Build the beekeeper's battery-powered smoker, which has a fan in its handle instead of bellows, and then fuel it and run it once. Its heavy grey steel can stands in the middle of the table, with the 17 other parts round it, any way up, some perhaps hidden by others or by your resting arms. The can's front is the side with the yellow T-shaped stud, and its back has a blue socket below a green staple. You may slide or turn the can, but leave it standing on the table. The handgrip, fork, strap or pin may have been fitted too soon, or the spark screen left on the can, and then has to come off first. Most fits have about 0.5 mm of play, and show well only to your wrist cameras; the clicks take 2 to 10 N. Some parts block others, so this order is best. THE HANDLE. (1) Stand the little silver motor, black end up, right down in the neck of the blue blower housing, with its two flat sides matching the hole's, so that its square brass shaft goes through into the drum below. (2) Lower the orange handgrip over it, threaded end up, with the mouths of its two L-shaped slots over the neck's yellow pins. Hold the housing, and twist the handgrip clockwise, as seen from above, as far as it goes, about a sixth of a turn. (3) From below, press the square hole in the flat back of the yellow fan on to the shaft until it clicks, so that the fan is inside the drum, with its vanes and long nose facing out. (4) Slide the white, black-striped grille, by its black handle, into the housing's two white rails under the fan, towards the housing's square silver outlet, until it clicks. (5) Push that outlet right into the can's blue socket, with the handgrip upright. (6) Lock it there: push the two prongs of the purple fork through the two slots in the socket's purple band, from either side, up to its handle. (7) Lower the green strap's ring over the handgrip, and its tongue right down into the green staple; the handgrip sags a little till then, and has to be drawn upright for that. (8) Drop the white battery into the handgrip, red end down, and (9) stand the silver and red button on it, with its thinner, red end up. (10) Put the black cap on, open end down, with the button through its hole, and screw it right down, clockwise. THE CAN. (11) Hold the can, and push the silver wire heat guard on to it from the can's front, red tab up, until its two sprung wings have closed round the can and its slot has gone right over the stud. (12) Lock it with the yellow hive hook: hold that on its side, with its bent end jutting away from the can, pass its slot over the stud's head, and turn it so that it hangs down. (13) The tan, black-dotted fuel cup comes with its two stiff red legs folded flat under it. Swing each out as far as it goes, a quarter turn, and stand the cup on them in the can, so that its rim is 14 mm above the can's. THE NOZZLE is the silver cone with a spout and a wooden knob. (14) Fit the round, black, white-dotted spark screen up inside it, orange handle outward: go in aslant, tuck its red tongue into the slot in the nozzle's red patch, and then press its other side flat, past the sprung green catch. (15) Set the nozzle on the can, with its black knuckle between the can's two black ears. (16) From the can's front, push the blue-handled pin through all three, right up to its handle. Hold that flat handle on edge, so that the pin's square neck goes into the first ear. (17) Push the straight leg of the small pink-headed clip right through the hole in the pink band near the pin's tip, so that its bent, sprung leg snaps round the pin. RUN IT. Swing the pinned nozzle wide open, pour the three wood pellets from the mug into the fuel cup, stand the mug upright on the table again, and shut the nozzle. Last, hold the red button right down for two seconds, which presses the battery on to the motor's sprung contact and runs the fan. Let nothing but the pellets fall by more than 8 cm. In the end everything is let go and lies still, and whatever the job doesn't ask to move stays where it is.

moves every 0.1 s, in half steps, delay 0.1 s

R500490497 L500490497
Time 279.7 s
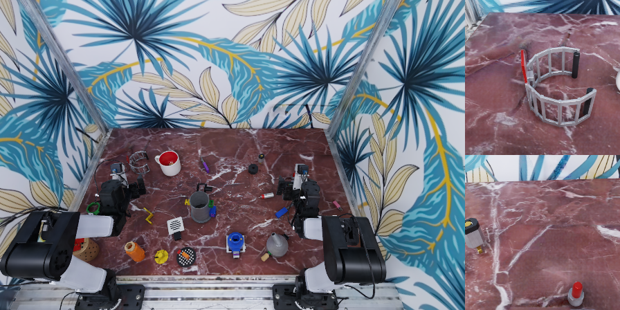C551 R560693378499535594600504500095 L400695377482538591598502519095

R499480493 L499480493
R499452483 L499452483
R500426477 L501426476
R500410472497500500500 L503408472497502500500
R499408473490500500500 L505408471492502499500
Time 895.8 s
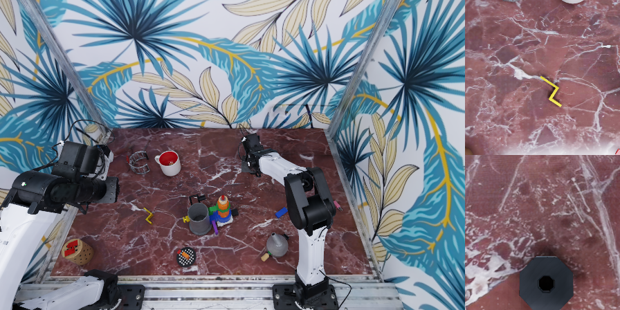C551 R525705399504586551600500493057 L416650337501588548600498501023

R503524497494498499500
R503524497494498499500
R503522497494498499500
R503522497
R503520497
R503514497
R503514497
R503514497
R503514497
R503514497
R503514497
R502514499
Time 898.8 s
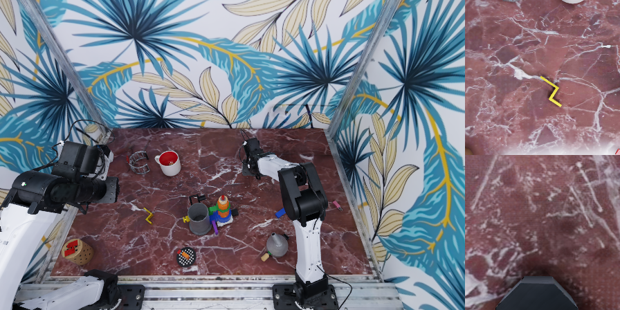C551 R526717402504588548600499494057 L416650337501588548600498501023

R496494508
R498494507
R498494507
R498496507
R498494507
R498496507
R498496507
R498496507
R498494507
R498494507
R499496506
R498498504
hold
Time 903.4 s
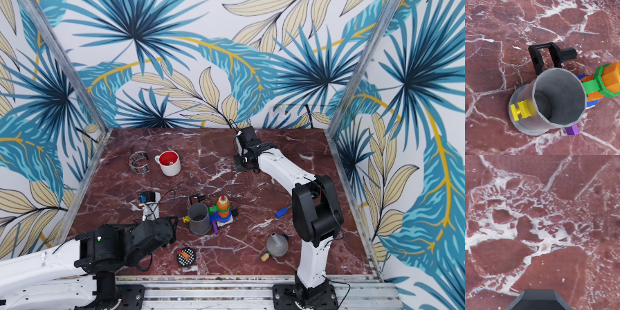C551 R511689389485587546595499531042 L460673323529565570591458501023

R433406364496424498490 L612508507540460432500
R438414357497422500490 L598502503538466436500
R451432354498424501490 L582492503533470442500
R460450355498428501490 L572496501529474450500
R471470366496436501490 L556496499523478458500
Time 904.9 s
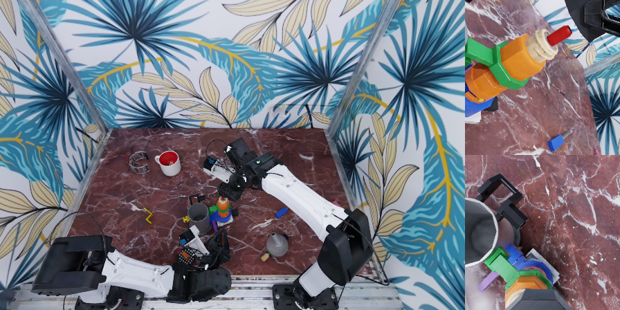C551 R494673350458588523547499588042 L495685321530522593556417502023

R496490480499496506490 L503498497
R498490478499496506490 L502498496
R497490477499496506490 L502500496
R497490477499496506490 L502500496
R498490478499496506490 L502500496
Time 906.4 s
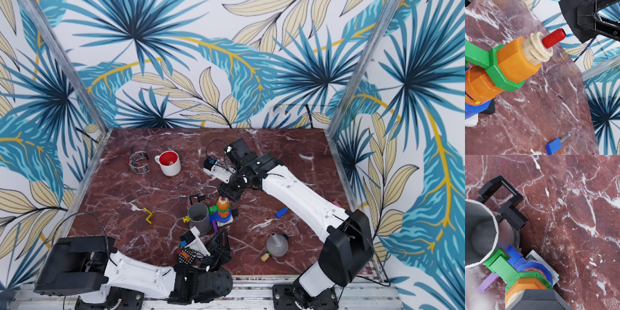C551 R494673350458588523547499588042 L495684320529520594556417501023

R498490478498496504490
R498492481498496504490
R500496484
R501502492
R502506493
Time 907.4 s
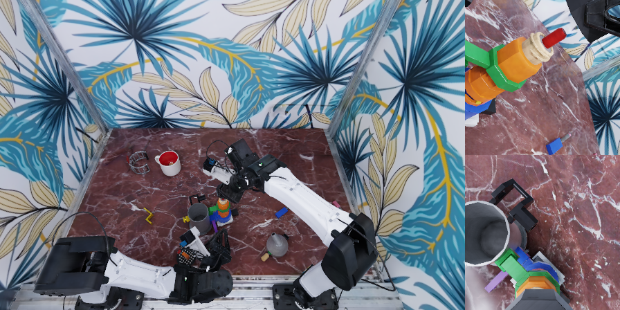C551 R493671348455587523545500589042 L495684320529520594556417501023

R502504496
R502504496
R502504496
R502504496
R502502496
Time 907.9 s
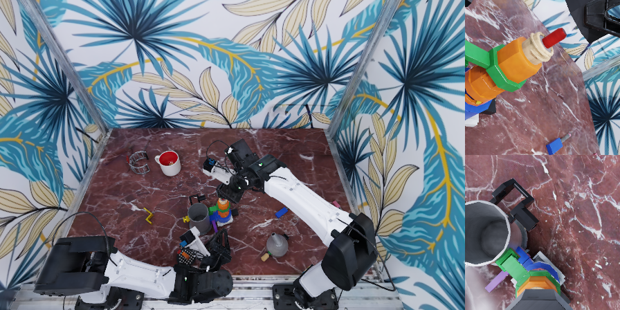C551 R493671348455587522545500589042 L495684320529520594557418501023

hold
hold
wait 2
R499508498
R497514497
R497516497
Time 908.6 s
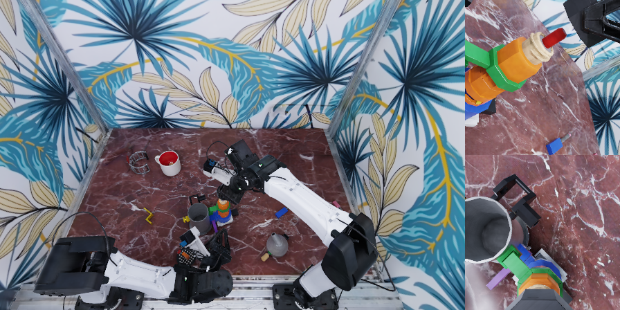C551 R494673347456587521545501589042 L495684320529520594557418501023

R495514504
R493510508505502503490
R493510511507502505490
R493510511505502503490
R493504511505502503490
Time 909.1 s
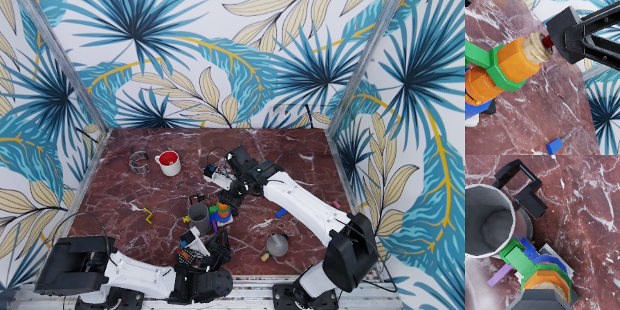C551 R494677346457588520544501590042 L495684320529520594557418501023

R492498512505502503490
R493496511505502503490
R495496509
R498496510
R498496510
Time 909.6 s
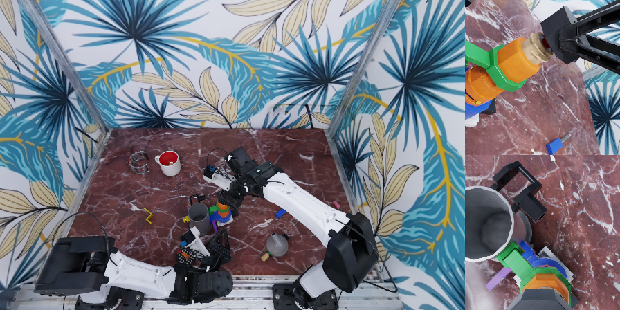C551 R493678346456587521544501590042 L495684320529520594557418501023

R498496510
R498496510
R498496510
R498496510
R496496508
R498496507
R499498506
R501498504
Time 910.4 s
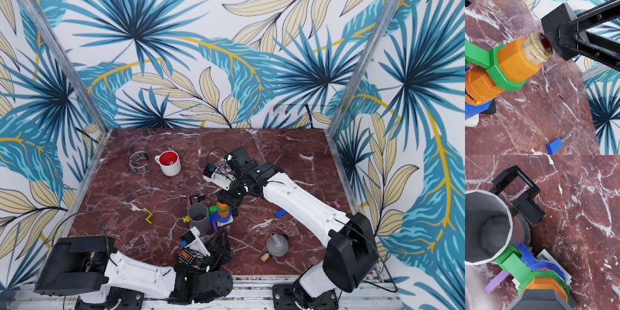C551 R493677347455587522544500590042 L495684320529520594557418501023

R501498504
hold
R501498504
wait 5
R503506503
R503512503
R501512502
R501508502
hold
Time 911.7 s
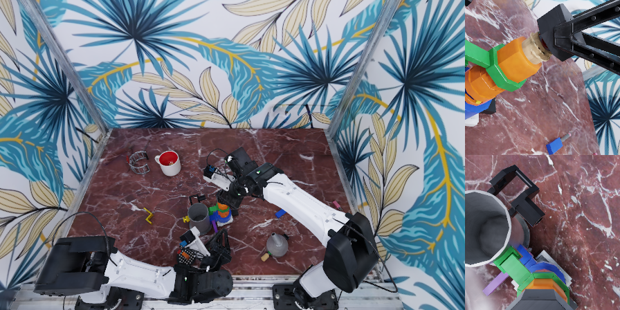C551 R493678347455587522544500590042 L495684320529520594557418501023

hold
hold
R501504502
R503504500
R503504500
R503504500
hold
R502506499
R502510499
R500508500
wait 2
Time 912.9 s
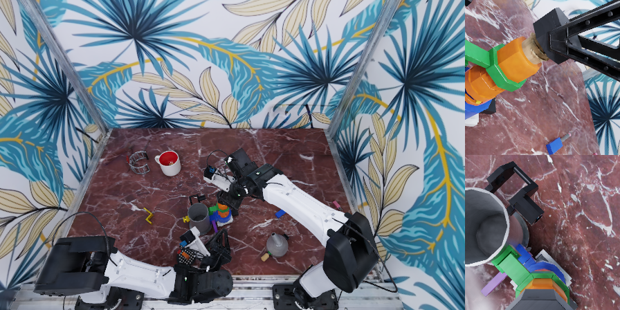C551 R493679347455587522545500589042 L495684320529520594557418501023

hold
R501504502
R501510502
R500510500
R500508500
hold
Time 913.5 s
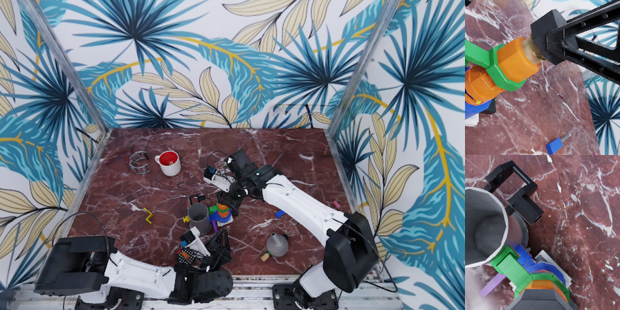C551 R493680347455587523545500589042 L495684320529520594557418501023

hold
R500506500
R499510498
R499508498
R500506500
R500504500
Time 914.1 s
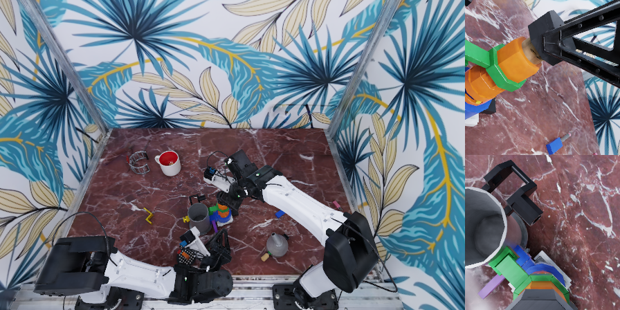C551 R493681347455586523545500589042 L495684320529520594557417501023

R500504500
R499504498
R500504500
R502504499
R500504500
R499504498
hold
R500504500
R502504499
R502504499
R500508500
R500510500
R499510498
R500508497
R500508497
R500508497
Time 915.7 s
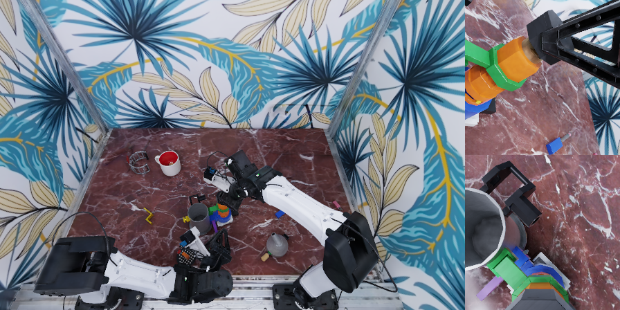C551 R493681347455586523545499589042 L495684320529520594556417501023

R500508497
R500508497
R500508497
R500508497
R500508497
R500508497
R502508496
R502508496
R500508497
R499502498497500500517
R497496500500500500517
R497496500500500500513
R498496501
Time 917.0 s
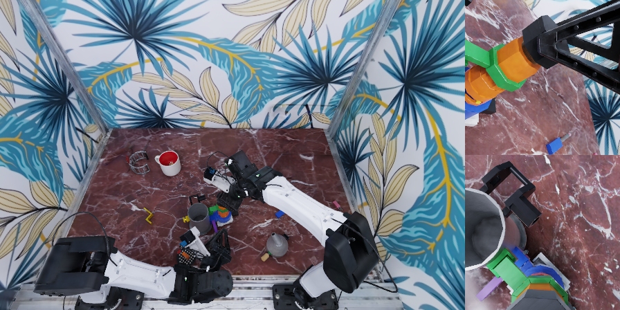C551 R493681347455586524545499589057 L495684320529520594556417501023

R498496501
R498496501
R498496501
R500496500
R498496501
R498496501
R498496501
R498496501
R500496500
R498496501
R498496501
R504490499
R507482497
R515468493502496499500
R521452491503492497500
R519436492508478491500
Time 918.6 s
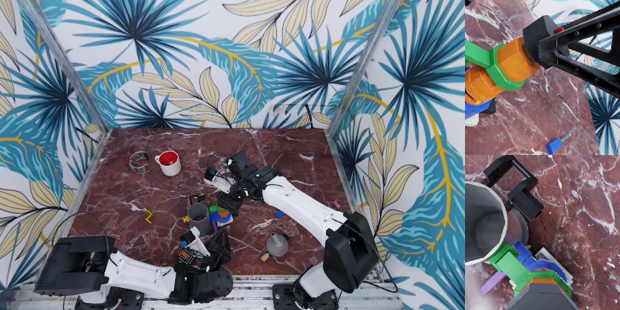C551 R494681346456587522545500589057 L495684320529520594556417501023

R518430493511464486500
R511442494514444476500
R508464494514430466500
R508486494510422456500
R508494491511416450500
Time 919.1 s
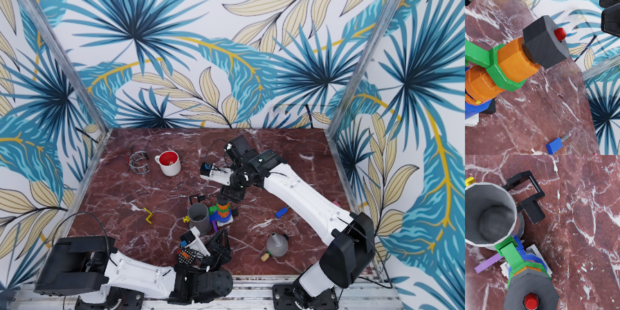C551 R494669348457588521525489596057 L495684320529520594556417501023

R511496488512414452500
R512498483511410453500
R515510480506412457500
R516520482503414459500
R518528481498420463500
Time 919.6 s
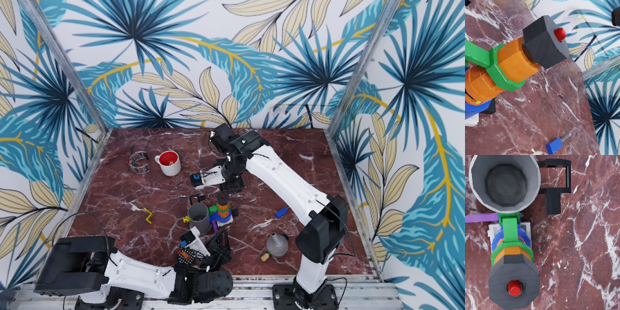C551 R493667349474596512468480593057 L495684320529520594556417501023

R515530480498424466500
R513526481496430470500
R512524483496436473500
R513520484495442475500
R514520486495448478500
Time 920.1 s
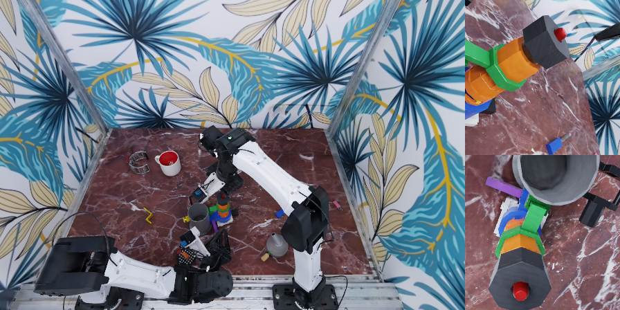C551 R493672349486599505431487571057 L495684320529520594556417501023

R513516487495454481500
R511514488496460483500
R510510487496468485500
R510508487494476487500
R511506488494484489500
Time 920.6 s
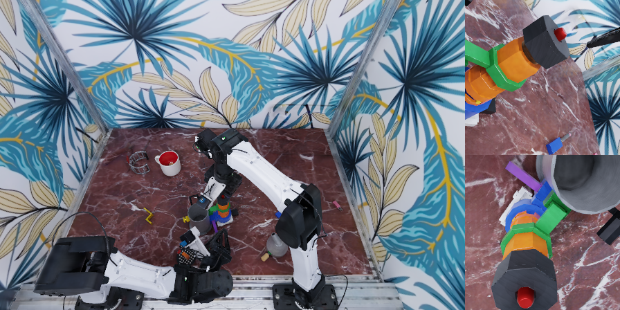C551 R493674348492600504417492555057 L495684320529520594556417501023

R510506490494488489500
R511506488492492491500
R510504487494494492500
R510504487494494492500
R508504488494494492500
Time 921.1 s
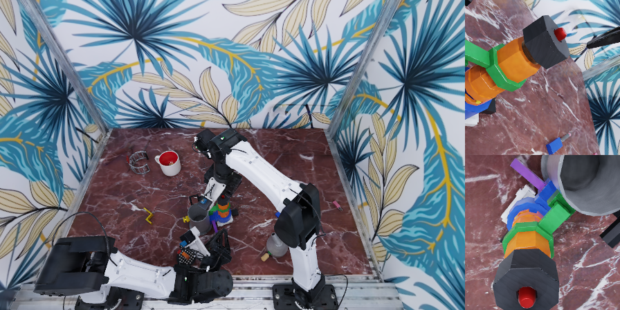C551 R493674348494600503414493551057 L495684320529520594556417501023

R508504488494494492500
R508504488494494492500
R508504488494494492500
R508504488494494492500
R508504488495496494500
R505502491496498495500
R505500493
R503500497
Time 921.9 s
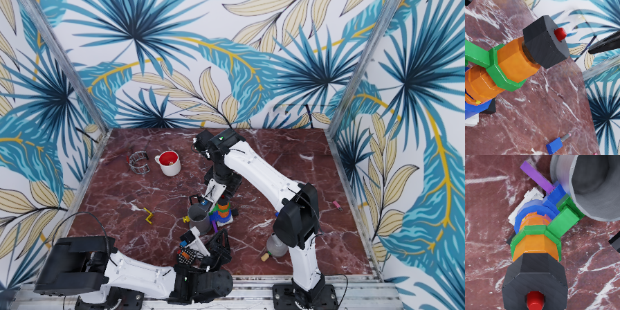C551 R494675347496600501413496549057 L495684320529520594556417501023

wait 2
R500512497
R500522497497498500500
R500528497
R500530497
R497524500
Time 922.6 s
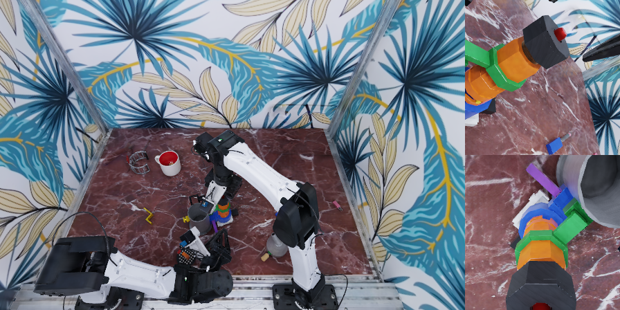C551 R494677347498600500413498549057 L495684320529520594556417501023

R496520501
R496516501
R497518500
R499514498
R497504500
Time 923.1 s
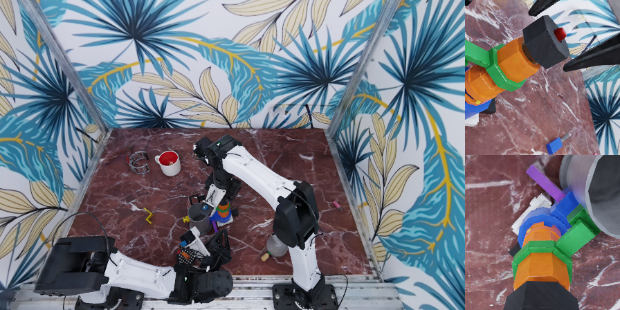C551 R494682346499600499412500548057 L495684320529520594556417501023

R497496500
R499494498
R499494498
R500494497
R500494497
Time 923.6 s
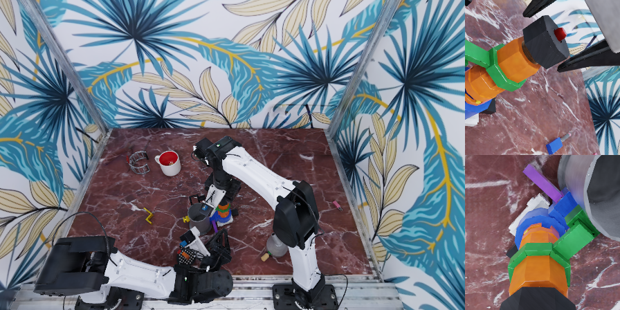C551 R494683347499600499412499548057 L495684320529520594556417501023

R500494497
R500494497
R500494497
R500494497
R502492496
R502492496
R500490497
R499492498
R499492498
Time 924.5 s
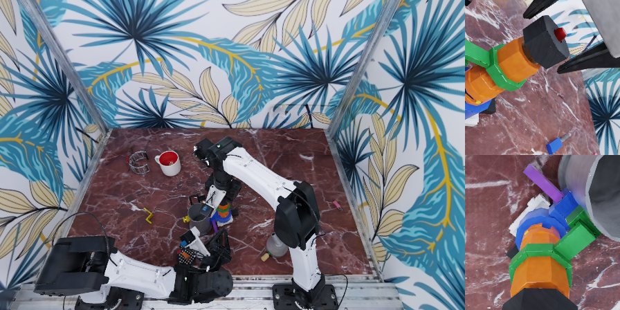C551 R494683347498600500412499548057 L495684320529520594556417501023

R499498498
R499504498
R499504498
hold
R497494500
R499494498
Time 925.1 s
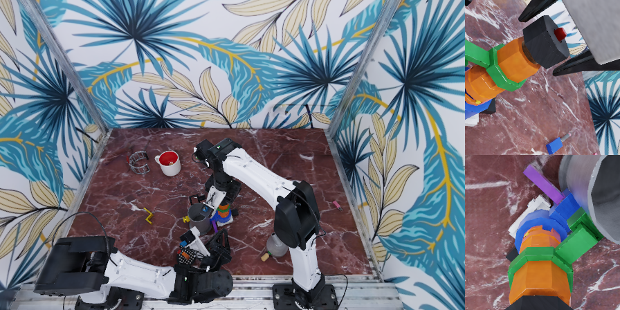C551 R494685347498600499412499548057 L495684320529520594556417501023

R499494498
R499496498
hold
R499498498498500501471
R499498498498500501471
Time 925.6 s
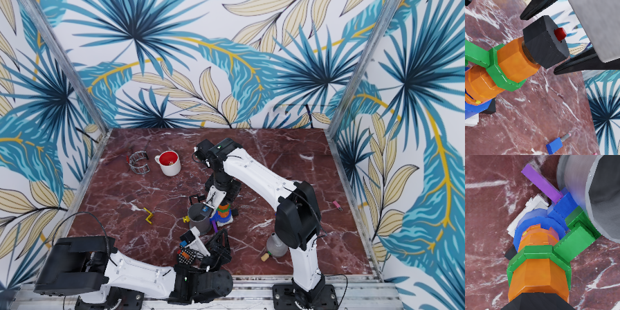C551 R494684347498600500412498548051 L495684320529520594556417501023

R499498498500500500484
R499498498500500500487
R499498498500500500487
R499498498500500500487
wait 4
R500498500500512500490
R500500500500522500490
R499502498502546499490
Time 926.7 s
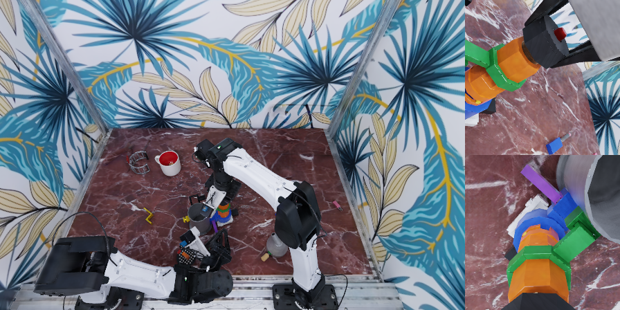C551 R494684347498600500413498550042 L495684320529520594556417501023

R499502498500566497490
R500504500500590497490
R500506500500608497490
R501506502499618498490
R500506500499624498490
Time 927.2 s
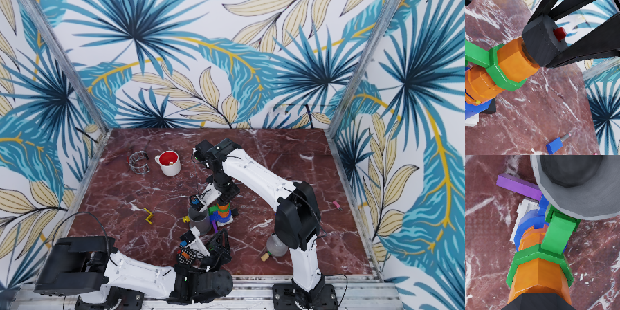C551 R494684347499600501437499578042 L495684320529520594556417501023

R500506500499626498490
R500506500499628498490
R500508500498630501490
R498508501498630501490
R498508501498630501490
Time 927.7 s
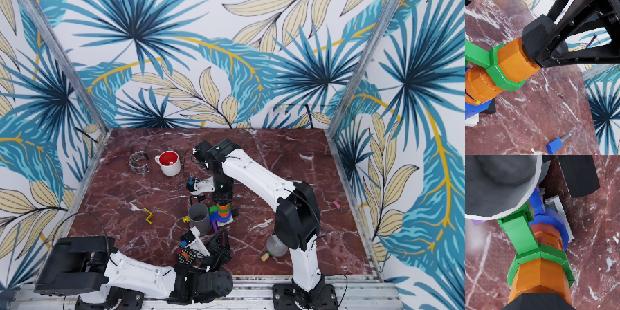C551 R494685347502600500513500599042 L495684320529520594556417501023

R498506504498630501490
R498506504498630501490
R498506504498630501490
R498508504500632500490
R500508503500632500490
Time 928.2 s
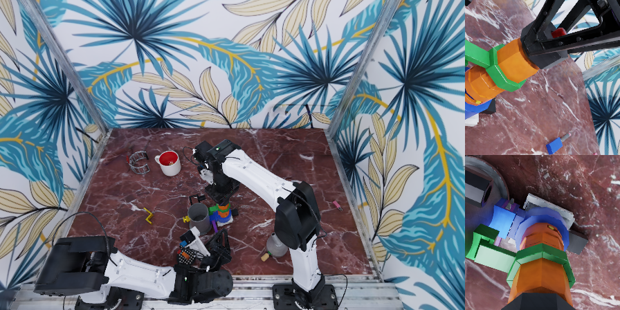C551 R494685347502600498578500563042 L495684320529520594556417501023

R501508504500632500490
R501508504500630500490
R499506506500630500490
R501506504500630500490
R501508504500622500490
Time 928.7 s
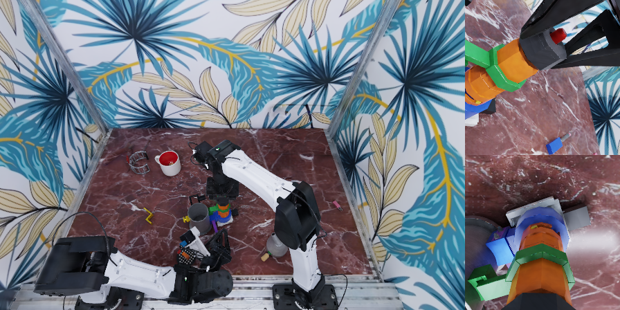C551 R494685347501600497600499491042 L495684320529520594556417501023

R501508504500616500490
R501508504500592500490
R502506506500572500490
R502504506500546500490
R502504506502528499490
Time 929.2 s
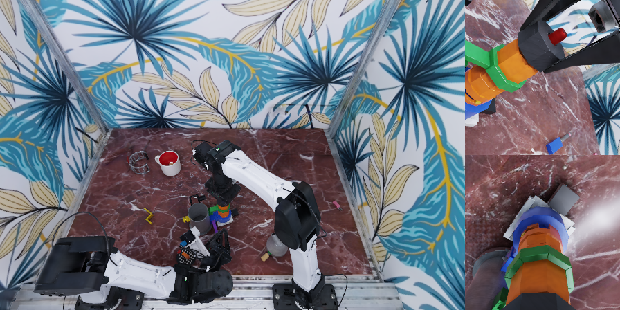C551 R494686346499600497579498438042 L495684320529520594556417501023

R502504506502516499490
R502504506502510499490
R502504506502506499490
R501504504
R501504504
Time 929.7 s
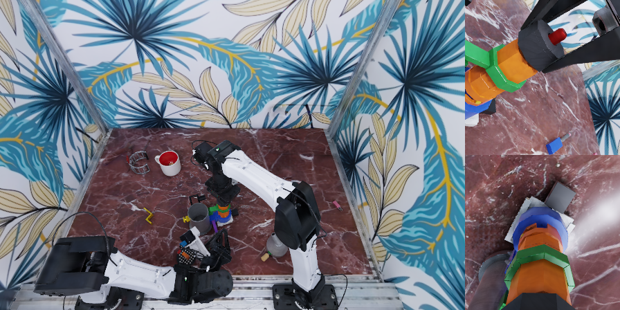C551 R494686346499600497574498432042 L495684320529520594556417501023

R501504504
R501504504
R501504504
R501504504
R501504504
R501504504
R503504503500506500490
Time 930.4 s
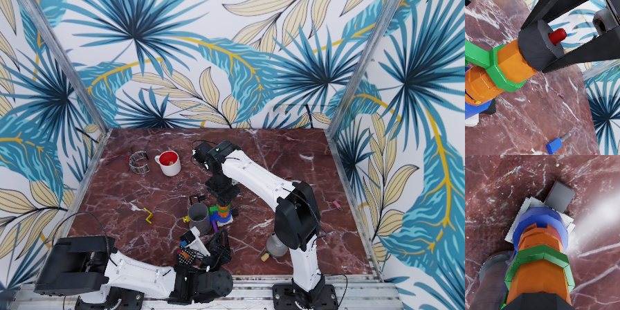C551 R494686346499600497573498432042 L495684320529520594556417501023

R503504503500512500490
R503504503500524500490
R503502503500534500490
R503502503500546500490
R503502500500556500490
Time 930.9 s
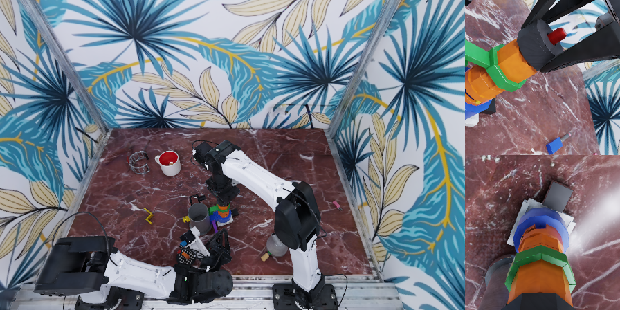C551 R494686347499600497565498424042 L495684320529520594556417501023

R503502500500556500490
R503502500500554500490
R503502500500544500490
R503502500500534500490
R504500499500522500490
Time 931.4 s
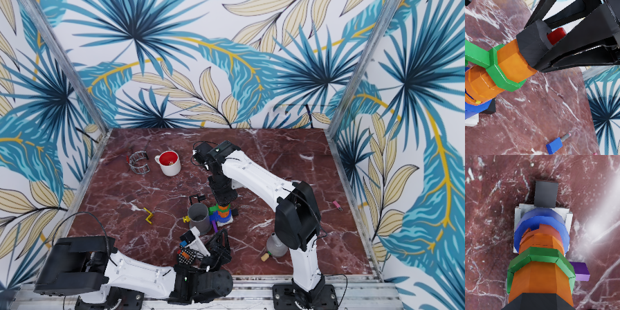C551 R494686347498600498539499408042 L495684320529520594556417501023

R504500499500512500490
R504500499500506500490
R504500499
R504500499
R504500499
